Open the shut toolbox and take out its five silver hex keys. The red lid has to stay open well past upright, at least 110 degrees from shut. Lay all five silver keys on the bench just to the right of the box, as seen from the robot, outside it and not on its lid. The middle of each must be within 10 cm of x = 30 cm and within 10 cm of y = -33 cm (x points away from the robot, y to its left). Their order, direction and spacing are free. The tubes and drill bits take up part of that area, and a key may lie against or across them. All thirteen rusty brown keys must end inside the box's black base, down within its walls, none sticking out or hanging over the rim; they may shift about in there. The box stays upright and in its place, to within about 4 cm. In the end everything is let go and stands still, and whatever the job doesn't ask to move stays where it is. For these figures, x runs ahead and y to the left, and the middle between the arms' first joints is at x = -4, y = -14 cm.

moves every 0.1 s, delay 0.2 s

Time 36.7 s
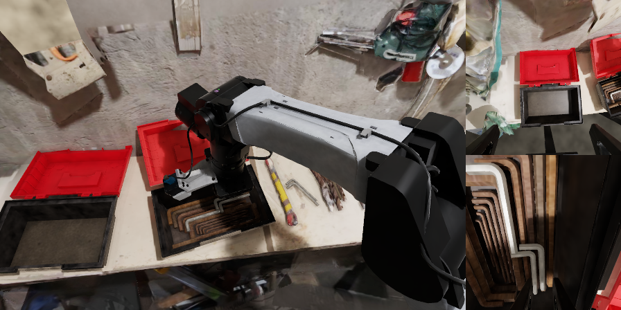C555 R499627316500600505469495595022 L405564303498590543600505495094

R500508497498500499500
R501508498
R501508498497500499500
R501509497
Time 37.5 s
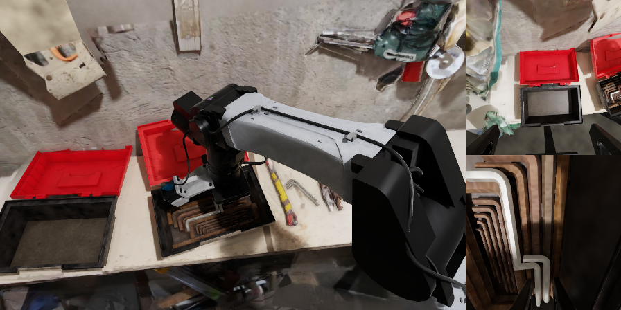C555 R498630315501600503468497595022 L405564303498590543600505495094

R502510496497500498500
R502509496497500498500
R502507497
R502509496497500499500
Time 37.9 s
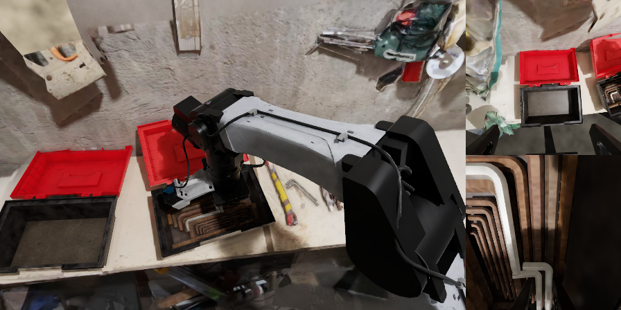C555 R499633315503600502468499595022 L405564303498590543600505495094

R503512496496500498500
R503513495496501498500
R500500500500500500500
hold
R500500500
hold
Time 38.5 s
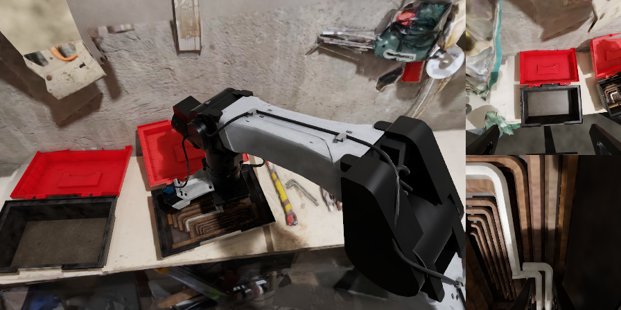C555 R499633315503600501468500595022 L405564303498590543600505495094

R500500500500500500486
R500500500500500500486
R501500499500500500493
hold
hold
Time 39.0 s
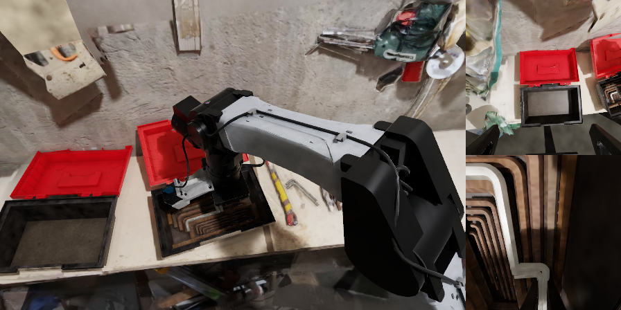C555 R499633315503600502468500595010 L405564303498590543600505495094

hold
R500494500501500501500
R499488501502500502500
R498479502504500503500
R497471503505500505500
R496465504506500506500
R496460504507500507500
R497465503506500506500
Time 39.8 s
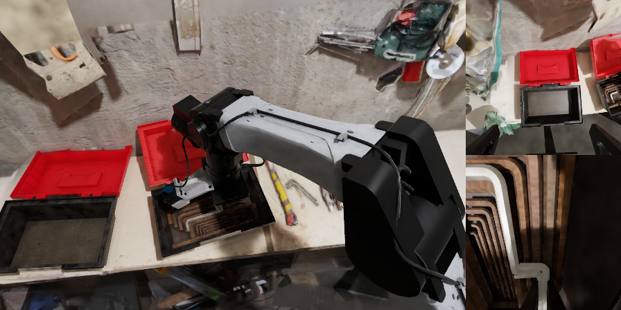C555 R498631315502600503468498595010 L405564303498590543600505495094

R498473502505500505500
R499481501503500503500
R499484501502500502500
R499485501502500502500
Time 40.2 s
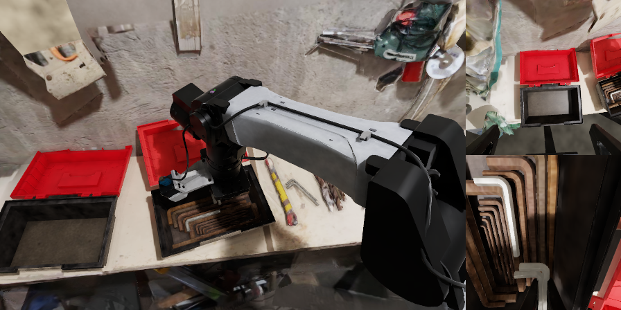C555 R498626316499600506468494595010 L405564303498590543600505495094

R499485501502500502500
R499485501503500502500
R499485501503500502500
R499485501502500503500
R499485501502500502500
R499485501503500502500
R499485501503500502500
R499485501502500502500
R499485501502500502500
R499485501503500503500
R499485501503500503500
R499485501503500502500
R500485501502500502500
R500485501502500502500
R499485501503500502500
R499485501503500503500
R499485502503500503500
R500485501502500502500
R500485501502500502500
R500485501502500502500
R506472504503509503500
R513458506504517504500
R519451507504524504500
R523448507505529504500
R530460503503531502500
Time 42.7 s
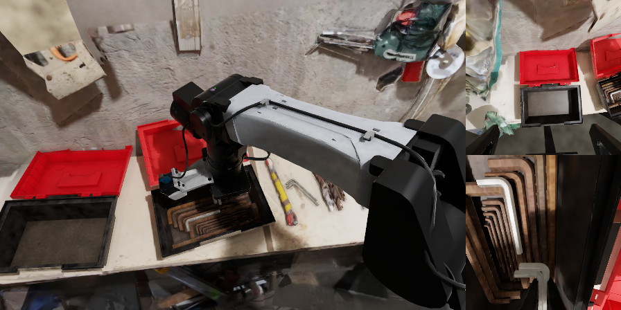C555 R499621316499600507480493598010 L405564303498590543600505495094

R535475498501532500500
R537486495499531500500
R538491495499531500500
R536490497501531501500
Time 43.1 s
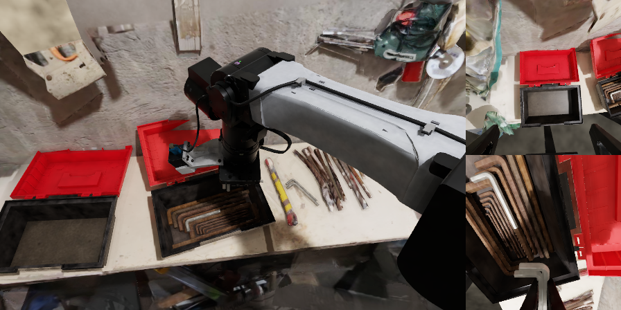C555 R506616315500600507506493600010 L405564303498590543600505495094

R534487498502531502500
R533486498503530502500
R532486499503530503500
R532488498503530502500
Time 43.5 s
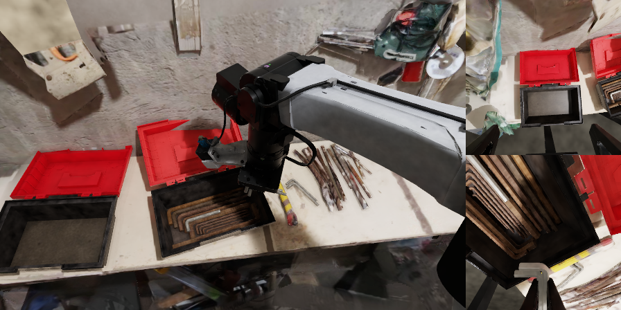C555 R516616312504600503534496594010 L405564303498590543600505495094

R532489498503530502500
R530493498503530502500
R528497498502530502500
R525503498502531503500
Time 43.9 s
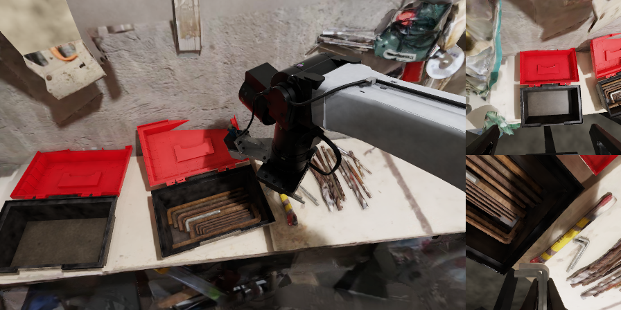C555 R525616311505600501558496581010 L405564303498590543600505495094

R522508499502530503500
R520512499502530503500
R518512501503530504500
R517512501503530504500
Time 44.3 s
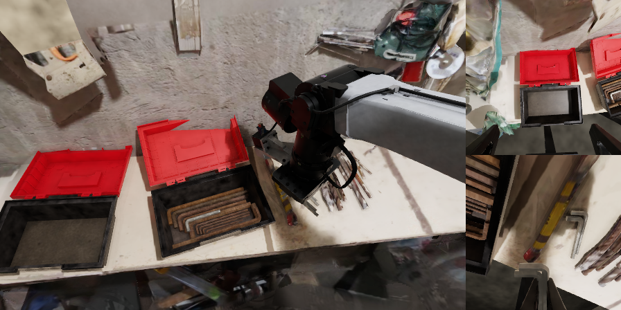C555 R532621309506600497579497562010 L405564303498590543600505495094

R516512502503531504500
R515512502503530504500
R515514502503529503500
R512516502502522502500
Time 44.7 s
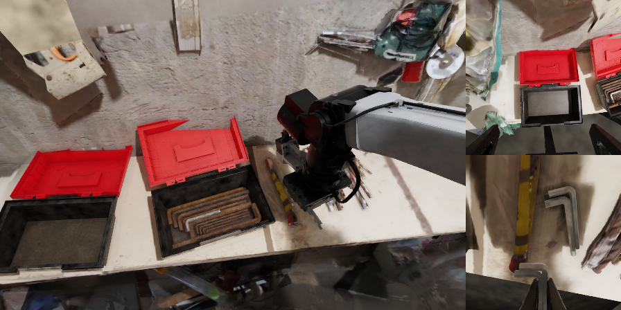C555 R538629307505600494594497534010 L405564303498590543600505495094

R508515502502516502500
R505514503501511501500
R505514502500508501500
R505512501500506500500
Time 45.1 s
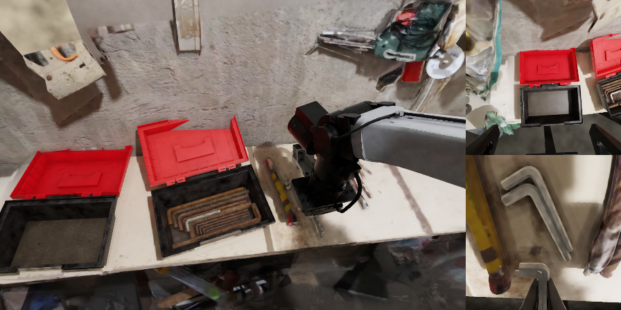C555 R540633307504600494598498521010 L405564303498590543600505495094

R505511500499505500500
R504510500500504500500
R504508500500503500500
R504508499
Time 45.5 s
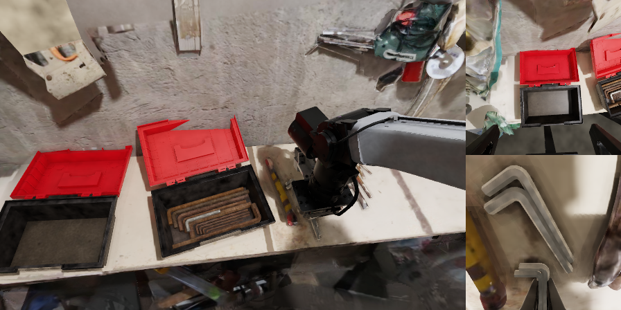C555 R540636307503600493598498517010 L405564303498590543600505495094

R505507499
R504503501501501499509
R503498503503500499509
R502498503503500500506
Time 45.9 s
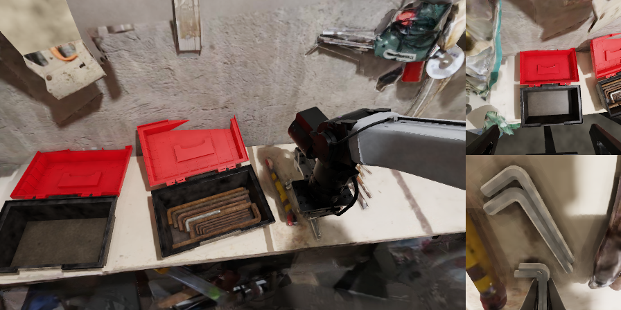C555 R541636307504600493599498517012 L405564303498590543600505495094

R501498503
R500498503
R501498503
R501498503
R501498503
R501498503
R501498503
R500498503
R500498503
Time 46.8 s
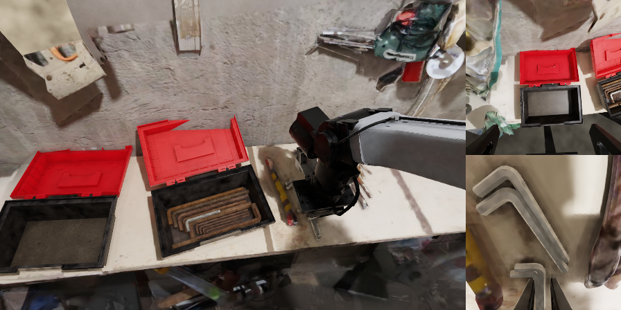C555 R541636307504600494599497516018 L405564303498590543600505495094

R500498503
R500498502
R500498502
R500498501
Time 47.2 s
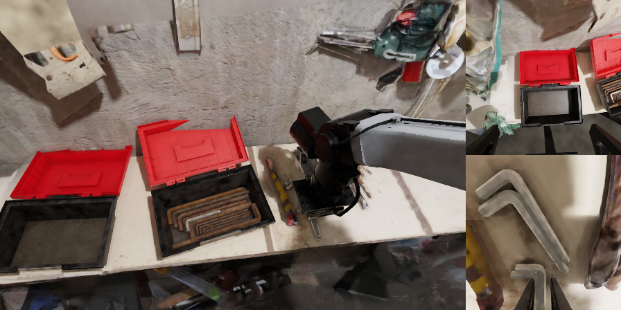C555 R541636308503600495599497516018 L405564303498590543600505495094

R501498501
R501498501
R501498501
hold
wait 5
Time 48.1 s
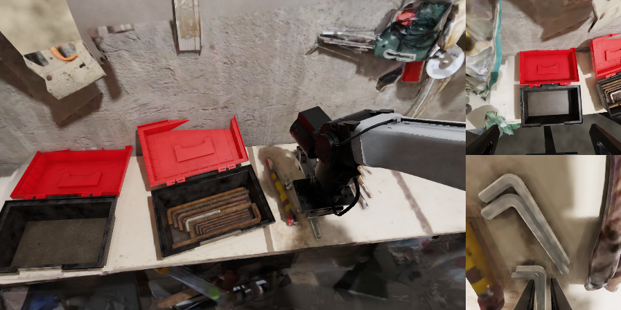C555 R541636308503600496599498516018 L405564303498590543600505495094

hold
hold
hold
hold
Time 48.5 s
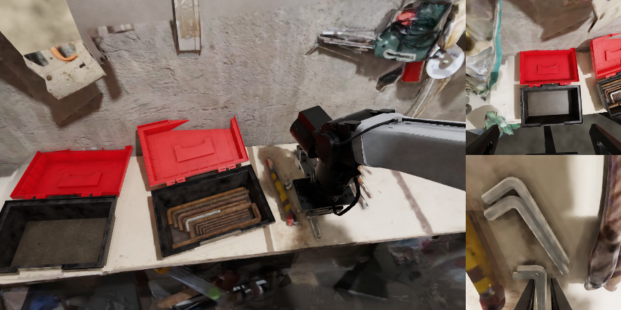C555 R541636308503600496599498516018 L405564303498590543600505495094

hold
R493479502502494501500
R485458506505488503500
R480452507505482503500
R476456506504478503500
R478473499498475501500
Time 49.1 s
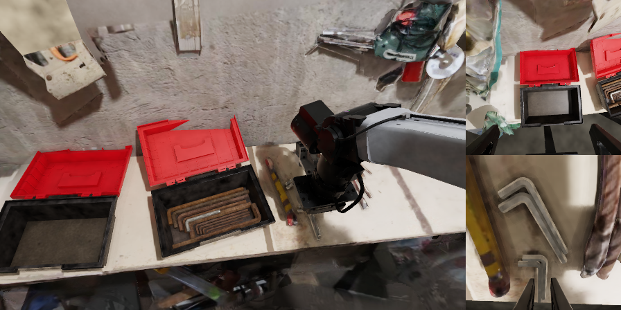C555 R538627310501600501597499524018 L405564303498590543600505495094

R481485493494474499500
R480488494493473499500
R479491495493473499500
R478490496493472499500
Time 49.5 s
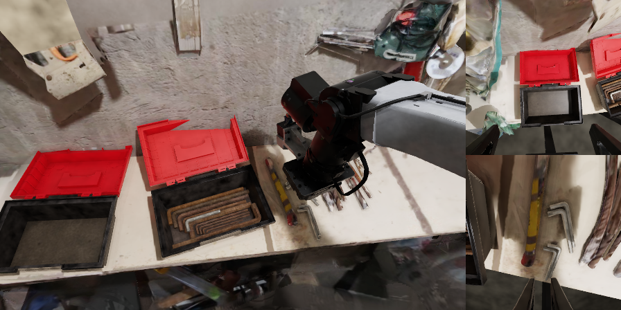C555 R532617310499600502589500546018 L405564303498590543600505495094

R477488497494472500500
R474491497495472500534
R471496497495472501534
R469503497495472501517
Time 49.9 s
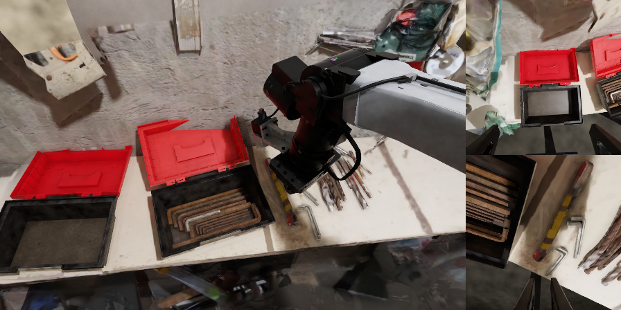C555 R526611311498600500573501568034 L405564303498590543600505495094

R467507498495472501500
R466508499496473501500
R465507499496473501500
R465507499496473501500
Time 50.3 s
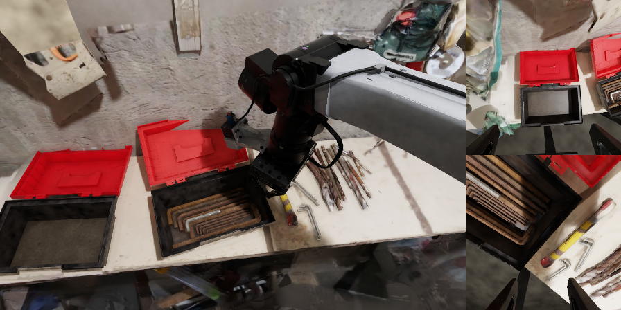C555 R517611311497600498552504585051 L405564303498590543600505495094

R465507500496473501500
R466509498496472501500
R467511496495472501500
R469515491495472501500
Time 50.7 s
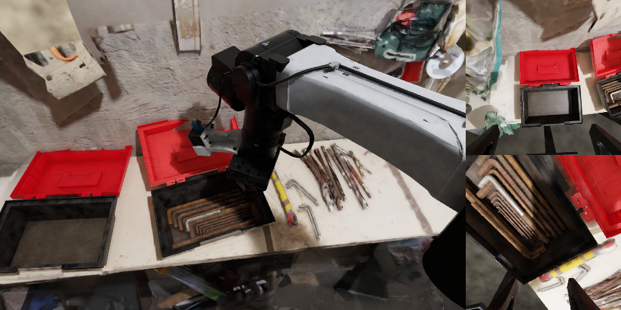C555 R505610312496600497525504597051 L405564303498590543600505495094

R469518489495473501500
R470521486495473501500
R469522487495473501500
R469523487496473501500
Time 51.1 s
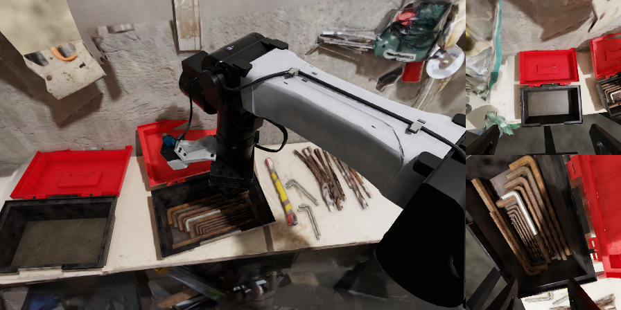C555 R498613311495600495501506600051 L405564303498590543600505495094

R472522488496476501500
R479520489496481501500
R483520492496487500500
R486520495496492500500
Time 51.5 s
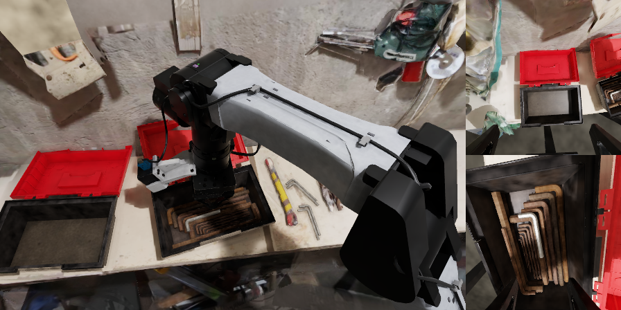C555 R490617308495600493477506597051 L405564303498590543600505495094

R487521497496494500500
R488521496496495499500
R488520496496496500500
R490519496496498500500
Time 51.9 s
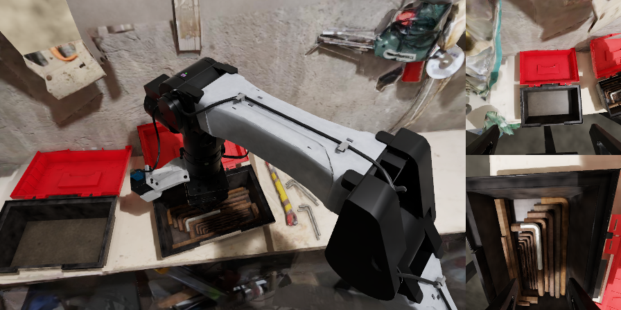C555 R488620308496600492471507596051 L405564303498590543600505495094

R492519496496499499500
R492521497496500499500
R493520497496500499500
R493517497497500499500
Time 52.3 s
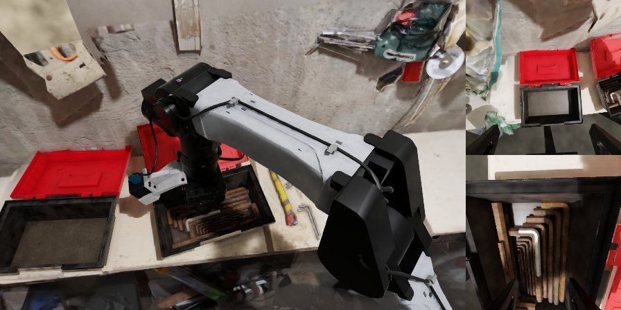C555 R487622308496599491470508595051 L405564303498590543600505495094

R493514496
R493513496
R494513496
R494513496497500500500
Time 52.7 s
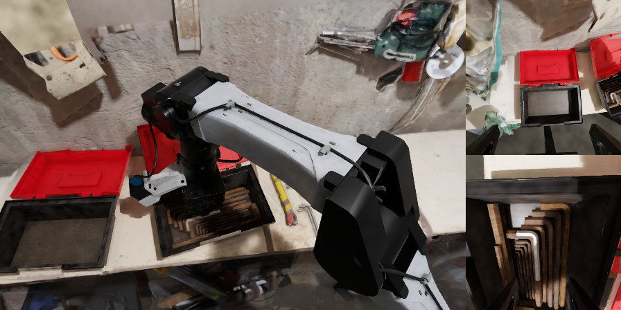C555 R486623308496599490470508595051 L405564303498590543600505495094

R495513497497500499500
R495513496497500499500
R495513496497500499500
R495513496497500499500
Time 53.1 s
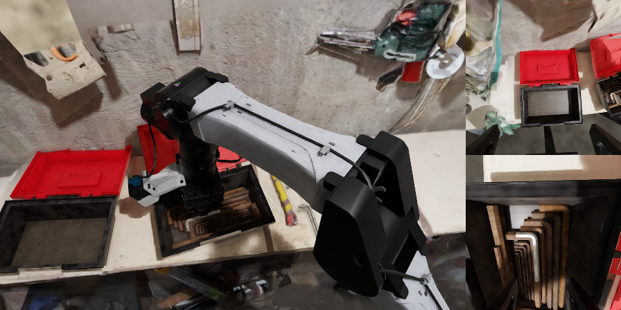C555 R486623308496599491470508595051 L405564303498590543600505495094

R496513496497500499500
R495513496497500499500
R495513496497500499500
R495513496497500499500
R496513496497500499500
R496513496497500499500
R496511496497501499500
R496509497
R496509497
R496509497
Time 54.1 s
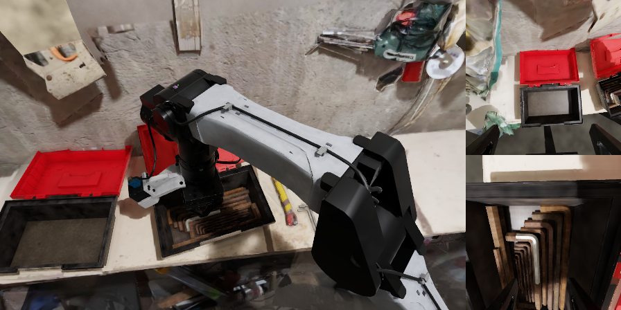C555 R486624308497599490470508595051 L405564303498590543600505495094

R496508497
R496508497
R496508497
R496508497
R496508497
R496508497
R495508494497500500500
R493509492497499500500
R492509490497498500500
